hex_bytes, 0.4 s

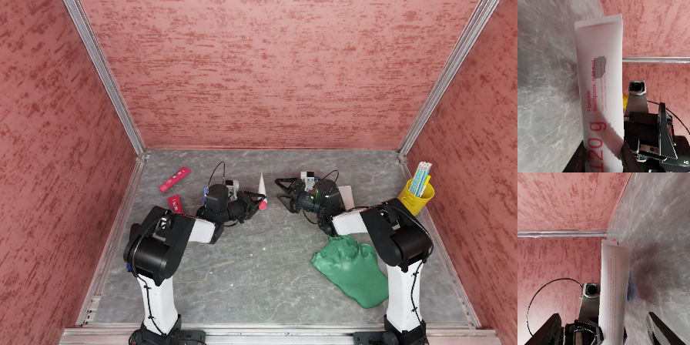R 76 773 561, -83 17 54, 16 99 -5, 74. L 13 787 526, 80 28 53, 25 -96 12, 26. Camera 898, 0 77 64, 100 -1 0

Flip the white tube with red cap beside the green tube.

7DF7D88FF89480286236F8017F982F77D7EF7AAFFF
